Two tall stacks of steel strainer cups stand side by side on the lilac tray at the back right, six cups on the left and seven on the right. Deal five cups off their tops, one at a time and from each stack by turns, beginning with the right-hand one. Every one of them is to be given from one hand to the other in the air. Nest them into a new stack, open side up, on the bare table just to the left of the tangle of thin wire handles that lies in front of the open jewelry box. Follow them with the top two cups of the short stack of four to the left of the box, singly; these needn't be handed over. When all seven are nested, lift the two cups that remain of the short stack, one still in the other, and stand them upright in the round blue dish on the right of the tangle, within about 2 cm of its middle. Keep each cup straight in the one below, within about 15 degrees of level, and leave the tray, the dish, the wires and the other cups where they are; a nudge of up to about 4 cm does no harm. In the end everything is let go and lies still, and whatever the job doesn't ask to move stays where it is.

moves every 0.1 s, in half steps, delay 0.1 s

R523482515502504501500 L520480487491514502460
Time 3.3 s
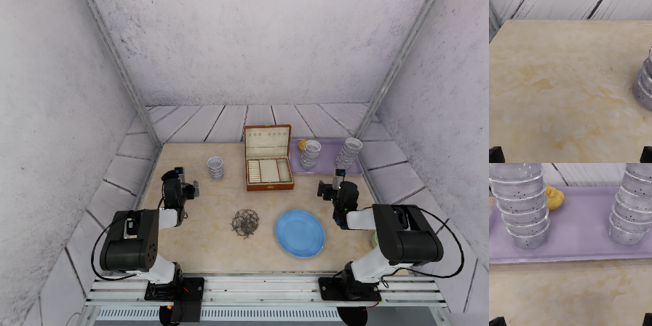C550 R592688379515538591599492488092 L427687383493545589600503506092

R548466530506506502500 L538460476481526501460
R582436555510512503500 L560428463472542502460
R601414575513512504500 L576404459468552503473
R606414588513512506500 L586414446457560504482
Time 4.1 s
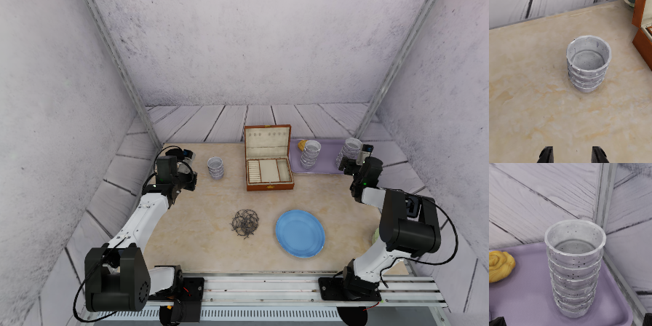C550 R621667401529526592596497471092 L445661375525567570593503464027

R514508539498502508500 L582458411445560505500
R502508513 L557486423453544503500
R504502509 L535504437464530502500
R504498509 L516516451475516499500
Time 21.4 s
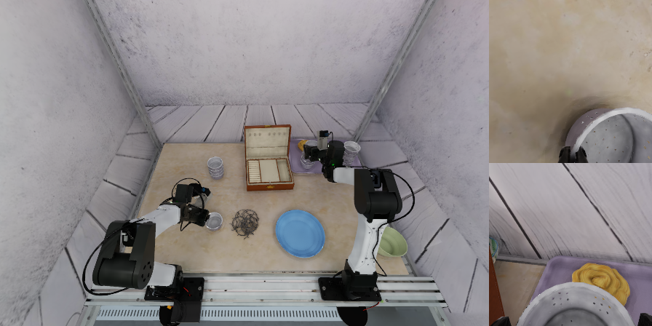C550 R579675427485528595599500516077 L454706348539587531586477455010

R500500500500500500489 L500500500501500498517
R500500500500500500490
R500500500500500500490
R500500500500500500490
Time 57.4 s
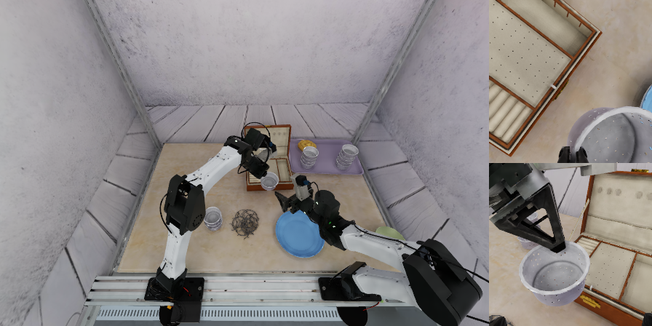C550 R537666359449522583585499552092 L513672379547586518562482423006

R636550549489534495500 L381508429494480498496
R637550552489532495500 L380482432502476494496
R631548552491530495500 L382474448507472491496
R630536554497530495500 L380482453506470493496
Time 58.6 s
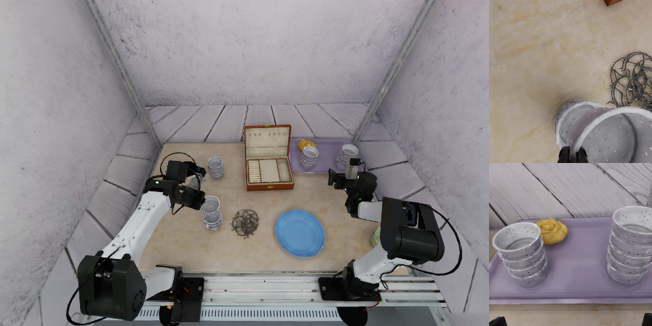C550 R606677391506529596600501493092 L452676348533588533589482459006

R605516590501540496500 L512514501499508496496
R585522587499538498500 L515506504500506494496
R555522553498528499500 L513508504499506496496
R537528523494520500500 L513506504499506496496
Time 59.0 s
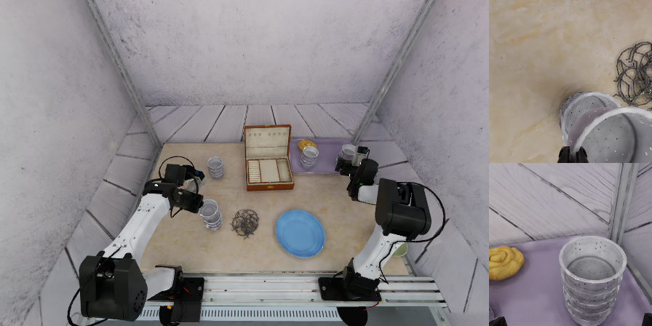C550 R620675407523524594597499476092 L452677348533588533589482458006

R519536499491512502500 L513506504499506496496
R511536497491508502500 L512506503497504495496
R509532498491506502500 L510508503497504495496
R507532498493506502500 L508508502
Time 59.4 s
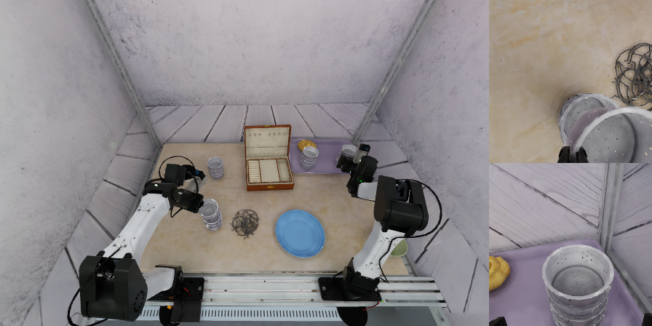C550 R622676407526525593596499473092 L452677348535588533588481457006

R507532498493504502500 L506508502
R505532497493504502500 L502504501
R504526499494504500500
R502516499
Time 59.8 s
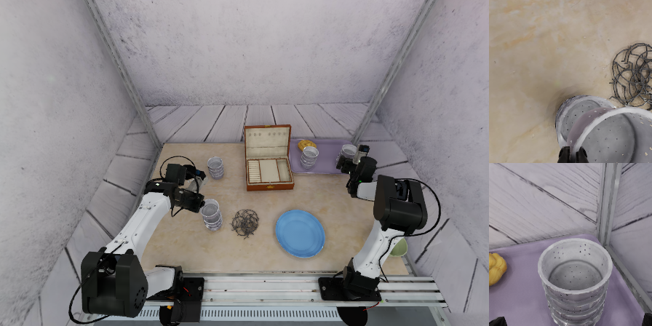C550 R622679407527527592596500472092 L453678349536588532587480456006

R501506498
hold
hold
hold
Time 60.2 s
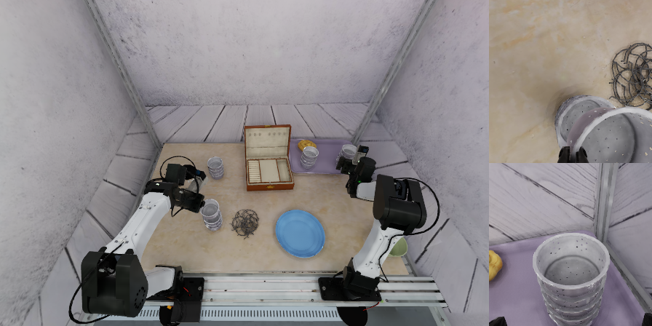C550 R623680407529528592596499471092 L453678349536588532587480456006

R507504527 L499516502
R514506552 L501532504499500498496
R520504570 L500546506
R519504566 L502550507
R518504559 L502540509
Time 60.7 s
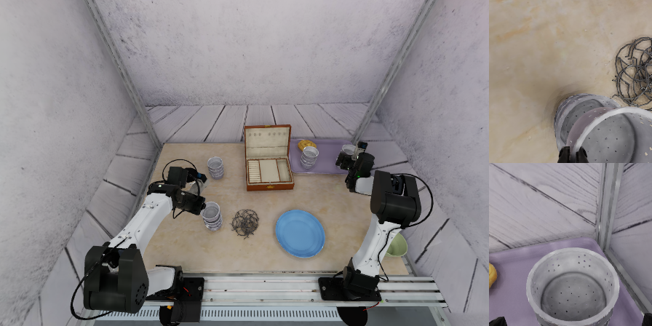C550 R625680416528527592596499471092 L453685348537588529587478456006

R517506557 L501530511507500498496
R512508539496498501494 L503516511507500498496
R507510521496498501494 L504510509507500498496
R503510505 L502502507
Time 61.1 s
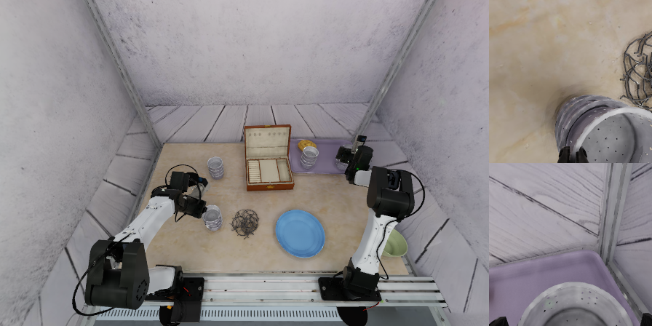C550 R628680424528527592596499471086 L453689348537588530587478456006

R501508502 L503500505
R501504502 L501498504
R501502502 L501498504
hold
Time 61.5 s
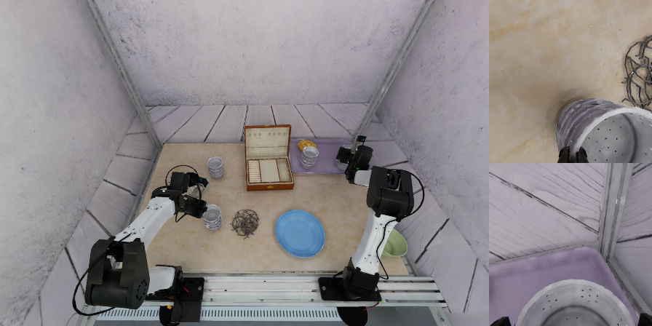C550 R628681424528528592596499471086 L454689349538587531587478455006

R501500504
hold
hold
hold
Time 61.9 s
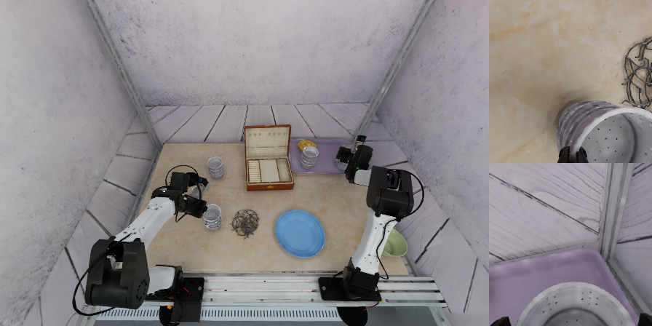C550 R628681424528528592596499471086 L454689349538587531587478455006

hold
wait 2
R500500500500500500480 L500498500500498500522
R500500500500500500480 L501498498500498500522
R500500500500500500489 L501498498500500500517
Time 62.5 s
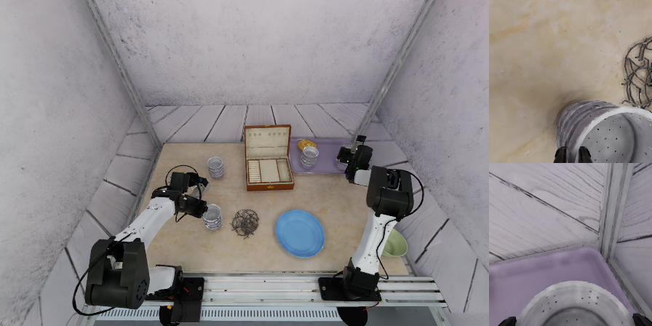C550 R628681424528528592596499471075 L454689349538587531587478455025

R500500500500500500492
R500500500500500500492
R500500500500500500492
hold
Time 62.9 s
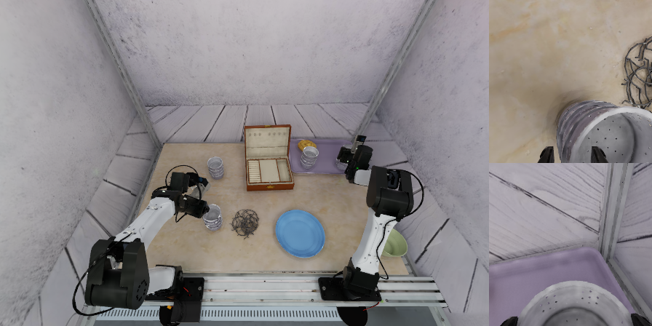C550 R628681424528528592596499471075 L454689349538587532587479455026

hold
R500474500 L498476499
R500450500 L498452499
R497424495 L517430507500504500500
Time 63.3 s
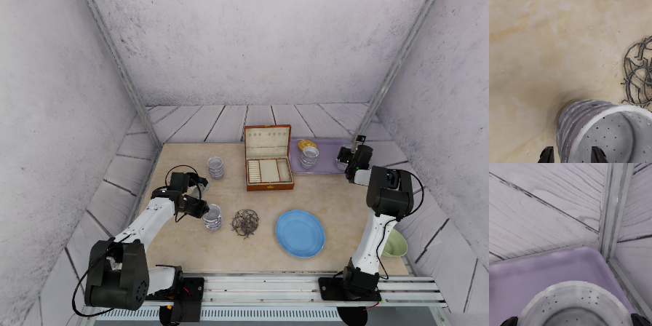C550 R628681425528529591596499471075 L454688348538587531587478455026

R495400488 L537416515502508501500
R480398445506488500490 L579422523500516500500
R469406406509478498490 L611436526498524501500
R432438374509468498490 L627448534495526503500
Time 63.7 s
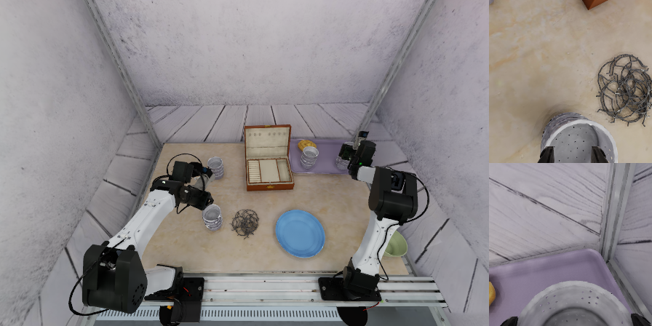C550 R625672419524531592597500475075 L465673352543585531581479445026

R407466367507464498490 L629454543495524505500
R371476390509458496490 L628454547496524505500
R347472410511454497490 L631454550500526506500
R331464429514452496490 L633462551500526506500
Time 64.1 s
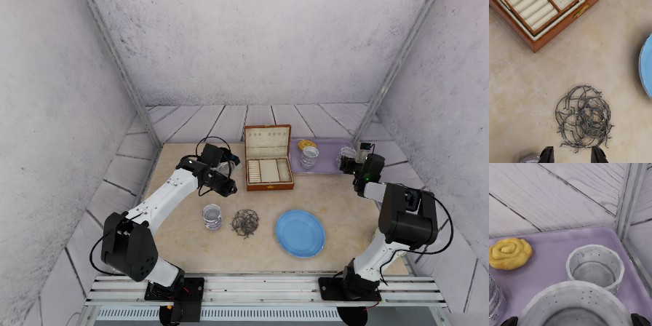C550 R611673399508534594600502491075 L490664359549584522569478431026

R328464432516454496490 L634472549500526508500
R332470431514458496490 L618488544498522508500
R337478429511460497490 L603502540497520510500
R342482428511462497490 L558514523497512512500
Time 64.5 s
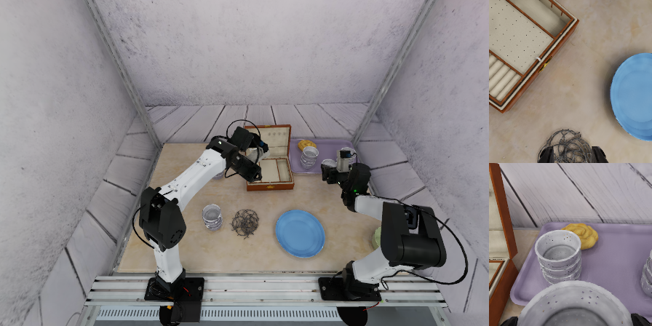C550 R582671389484532593599502516075 L513658367553583516558478422026

R346484427511464499490 L526516512497506510500
R351488426511468499490 L500518500497504510500
R354488427508470500490 L497514503500502508500
R360490429508472500490 L498510508502502507500
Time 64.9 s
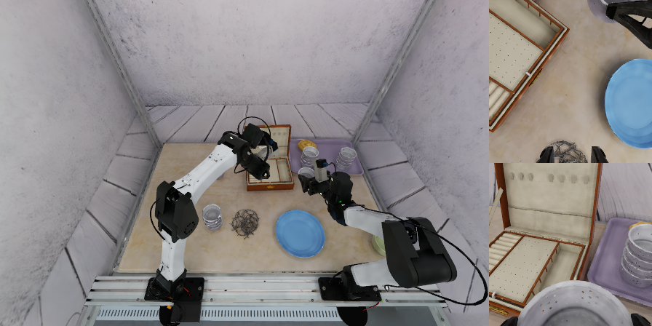C550 R553672377462531587592500540075 L516659368552585513557478421026

R366490430508474502490 L499510510502502507500
R383492437507478504490 L499510510503502505500
R399490444507484504490 L501510513503502505500
R445490468507494506490 L499512510503500505500
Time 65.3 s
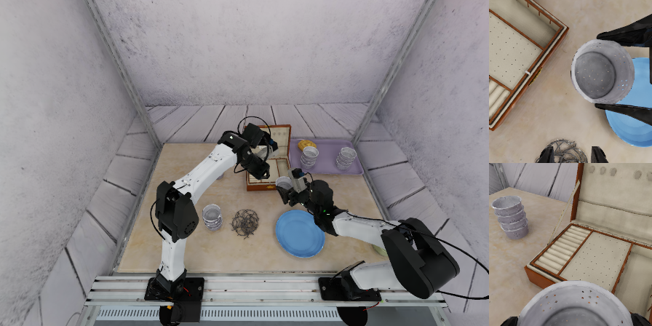C550 R529672366445531578582499558075 L516659368551585513557478420026

R480492484505502505490 L500512508
R505494497503508505490 L499508504
R510492501503508503490 L499502502
R512492501503508503490
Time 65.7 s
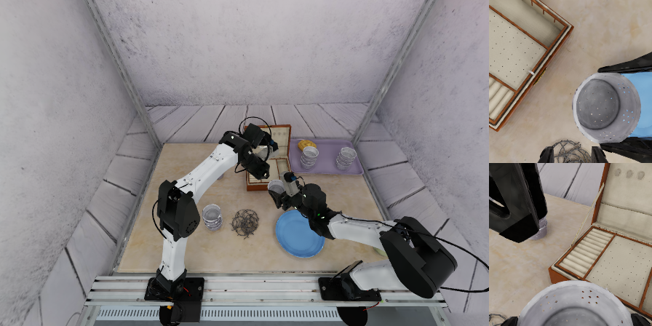C550 R526672364444530577581499559075 L516660369550586514557480420026

R511492499503506505490
R511492499503506505490
R509492498503506505490
R509494498503504503490
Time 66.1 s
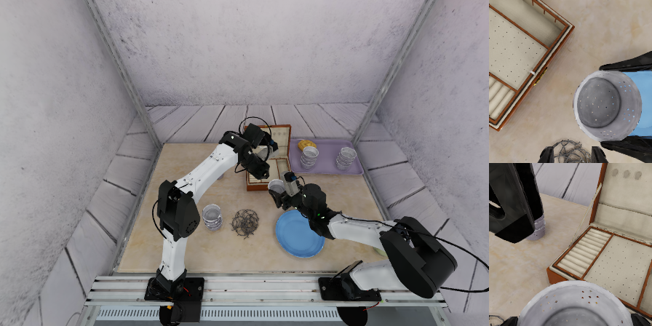C550 R526672365445530578582499558075 L516660369550586514557480420026

R507494498
R505492497
R502490499
R500492500
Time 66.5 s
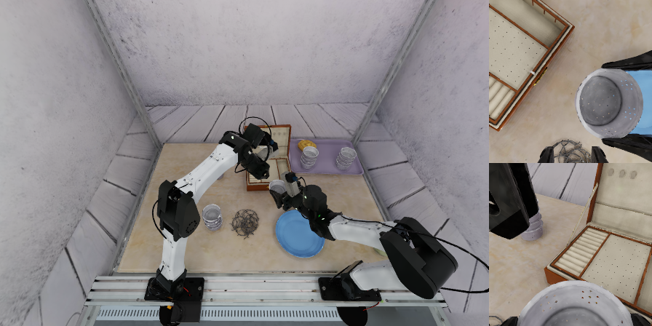C550 R527671364446529579582499557075 L516660369550586514557480420026

hold
hold
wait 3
L517516499
L534534497
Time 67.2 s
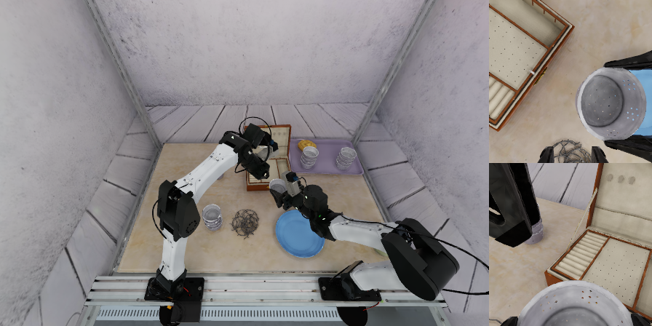C550 R527671364445528579582499557075 L516660369550586514557480420026

L542548499
L539558503
L530556511
L525550515
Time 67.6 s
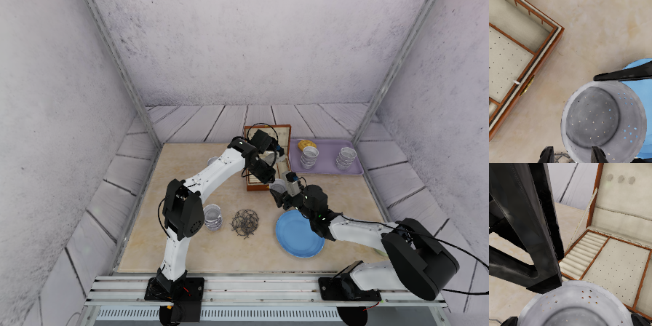C550 R527671364445528579582499557075 L523668368550586512555480419026

L519534514
L512522510
L504510507
L500506506
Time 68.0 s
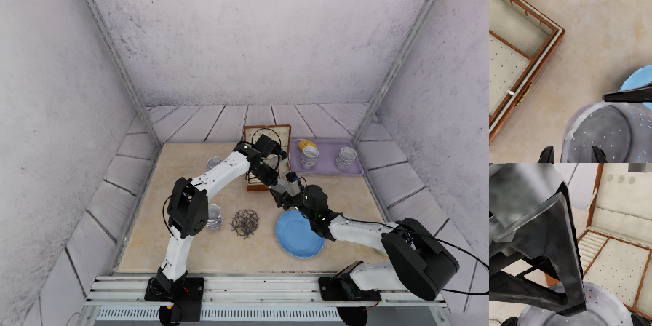C550 R527671364445528579582499557075 L525672369550586513555480419026

L497506503
L497506503
L495506503
L496506501
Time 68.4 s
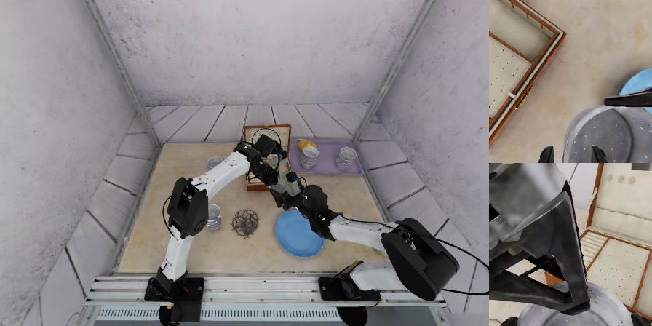C550 R527671364445528579582499557075 L526672369550585514556480420026

L496506501
L498504499
hold
hold
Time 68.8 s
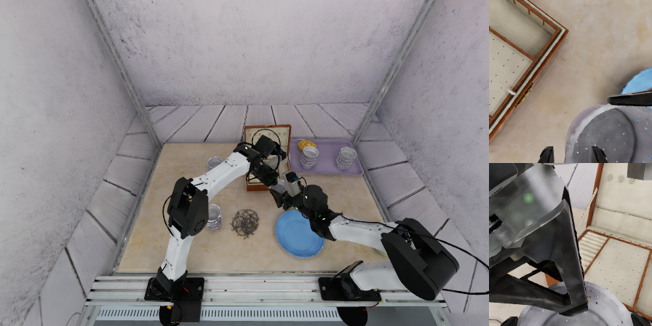C550 R527671364445528579582499557075 L525673369550586514557480420026

hold
hold
L500498500500502500474
L500498500500502500474
L500498500500502500491
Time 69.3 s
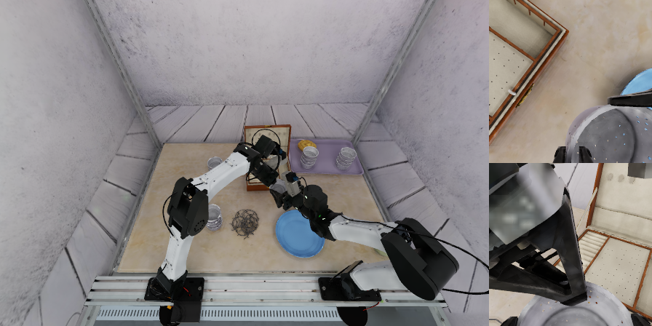C550 R527671364446528579582499557075 L525673370550586515559479422006

L499498498501506502500
L499498498501506502500
L499498498501506502500
L499498498501506502496
L499498498502506501496
hold
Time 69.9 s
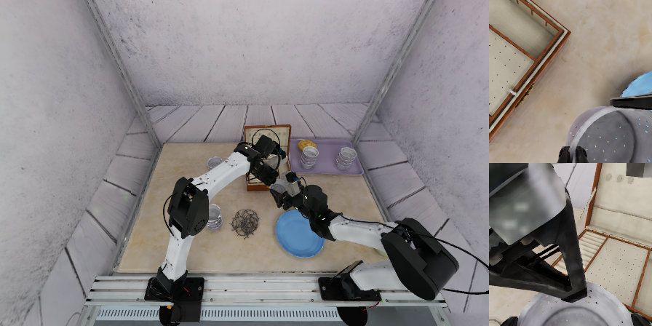C550 R527671365446528580583499556075 L525673370549586514559479422006

hold
R501500498500500500519 L499498496
R501500498500500500519 L499498496
R500500500500500500513
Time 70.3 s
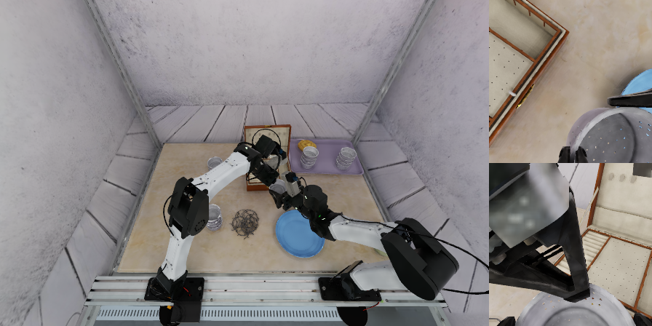C550 R526671364445528579582499557091 L525673369549586513554482418005

L504496501497492497497
L505494504495490496497
L505494504495490496497
R516500480 L488494526497490497497
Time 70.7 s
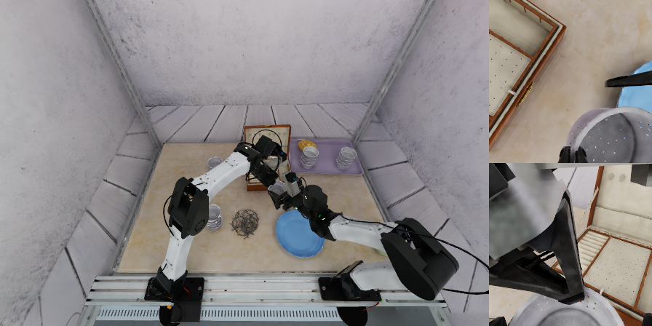C550 R526671364445528579582499557092 L525673369548587513554482418005

R530500459 L474494547497492497497
R557498448502506501500 L452498557497492497497
R570490451504512501500 L432504557496492499497
R604494484502528501500 L401504511496486501497
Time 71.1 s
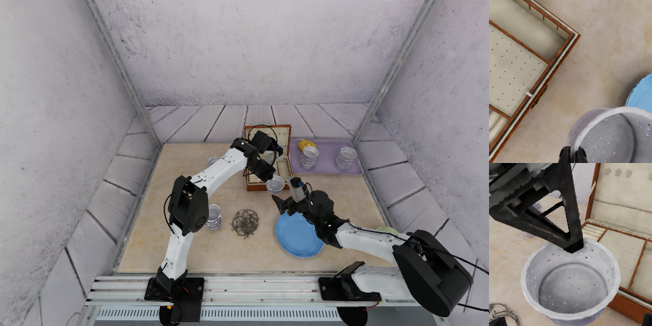C550 R534671357447527580583499555092 L519672377549586515559480421005

R629502508498540499500 L385500467497482503497
R649508526496550499500 L365488432498478501497
R652512527494552498500 L365452434507474496497
R653510525496552499500 L364438451514470494497
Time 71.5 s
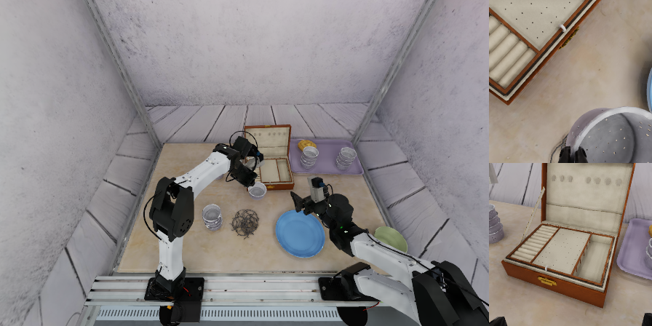C550 R556670361469526591594499533092 L498676367544589513567477429005

R653508525498552501500 L362450452514466496497
R651506524498552501500 L361468448509466498497
R649504526499552502500 L359482441504466501497
R632498525502546501500 L361488441501464502497
